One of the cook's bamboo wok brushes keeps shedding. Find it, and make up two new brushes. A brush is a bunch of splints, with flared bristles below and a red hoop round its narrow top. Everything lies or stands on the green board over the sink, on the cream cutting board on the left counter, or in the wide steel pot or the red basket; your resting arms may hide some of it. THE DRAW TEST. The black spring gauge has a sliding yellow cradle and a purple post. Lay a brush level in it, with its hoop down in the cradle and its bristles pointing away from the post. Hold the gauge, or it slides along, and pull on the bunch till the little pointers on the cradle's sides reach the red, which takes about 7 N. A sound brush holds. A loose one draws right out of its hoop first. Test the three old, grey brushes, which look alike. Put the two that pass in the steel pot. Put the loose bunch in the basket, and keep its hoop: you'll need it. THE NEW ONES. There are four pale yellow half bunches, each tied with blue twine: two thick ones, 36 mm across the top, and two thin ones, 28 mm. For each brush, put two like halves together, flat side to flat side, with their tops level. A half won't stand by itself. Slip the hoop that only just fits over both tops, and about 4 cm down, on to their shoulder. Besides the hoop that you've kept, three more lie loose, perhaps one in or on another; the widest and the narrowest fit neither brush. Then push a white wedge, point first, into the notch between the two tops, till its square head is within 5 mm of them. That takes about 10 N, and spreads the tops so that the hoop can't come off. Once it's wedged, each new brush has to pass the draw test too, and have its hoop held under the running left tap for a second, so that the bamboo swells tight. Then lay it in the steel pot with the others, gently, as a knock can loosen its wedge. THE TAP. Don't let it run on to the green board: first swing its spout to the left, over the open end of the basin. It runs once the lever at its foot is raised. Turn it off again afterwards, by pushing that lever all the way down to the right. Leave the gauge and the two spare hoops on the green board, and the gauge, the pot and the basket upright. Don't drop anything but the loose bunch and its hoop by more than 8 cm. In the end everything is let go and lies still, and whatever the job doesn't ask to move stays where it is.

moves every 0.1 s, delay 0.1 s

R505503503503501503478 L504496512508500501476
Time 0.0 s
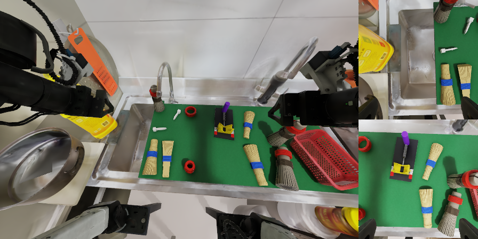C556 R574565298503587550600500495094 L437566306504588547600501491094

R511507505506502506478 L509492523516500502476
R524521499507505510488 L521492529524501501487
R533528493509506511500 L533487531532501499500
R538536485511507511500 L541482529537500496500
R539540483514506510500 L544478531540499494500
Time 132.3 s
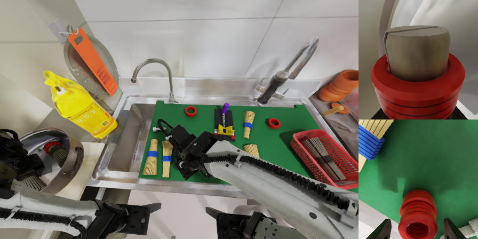C556 R510630280493599508581501558060 L347627264469587462549549572053

L496498503503499503490
L496498503504499503490
L496498503503499503490
L496498503503499503490
L496499504503499503490
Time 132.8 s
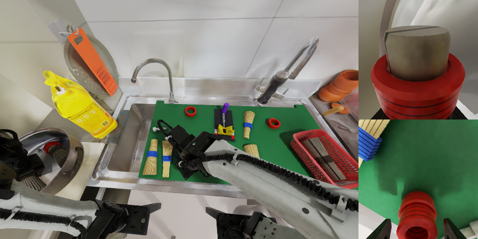C556 R510631280493599508581501558060 L347626264468587462549549572053

L496499504503499502490
L496499504503499502490
L497499504502499502490
L497499504
L497499504
L497500504
L497499504
L497500504
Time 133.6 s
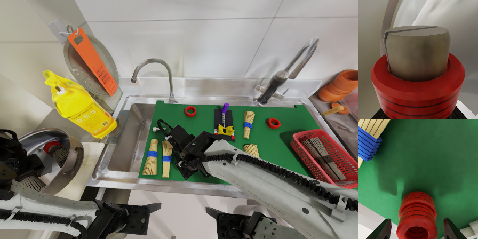C556 R510631280493599508581501558060 L347626264467587463548549572053

R500500499500500500460 L497498504502500501514
R500500499500500500460 L497496504502500501514
R500500500500500500460 L498496504502500501513
R500500500500500500460 L505496498498501497500
R500500500500500500460 L509497495496502495500
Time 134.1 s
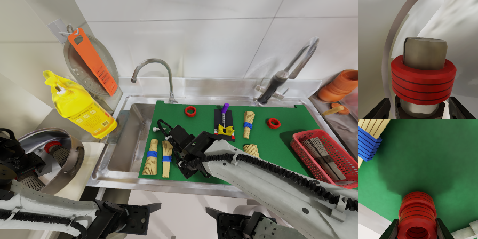C556 R510631280493599508581501558040 L344626266463587466544548576066

R500500500500500500460 L510497494496502494500
L511497494496502494500
L511498493495502494500
L511498493495502494500
L511498493495502494500
L510497494496502494500
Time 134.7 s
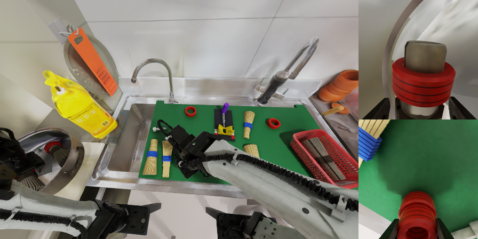C556 R510631280493599508581501558040 L343626266462587467543548576066

L509498494496502495500
L507498495497502496500
L505499496498501497500
L503499498
hold
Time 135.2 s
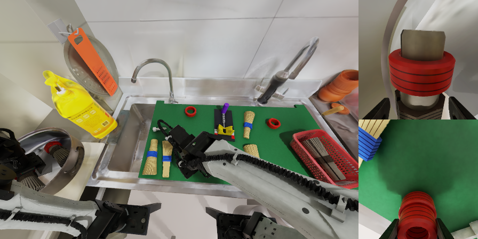C556 R510631280493599508581501558040 L345626265466587465547548574066

hold
hold
hold
R502497497499500499490 L508489502499500498500
R505494495498500498490 L517479503497500495500
R506488495497500497490 L524461510497500495500
